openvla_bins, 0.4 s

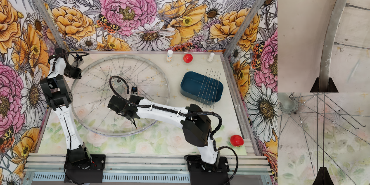R -25 86 893, 5 1 100, 100 7 -5, 1. L -389 -103 1102, 18 25 95, 93 27 -25, 13. Camera 928, -1 -51 -86

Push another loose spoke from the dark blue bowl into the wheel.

128 127 131 127 127 128 0 128 128 128 128 128 128 23
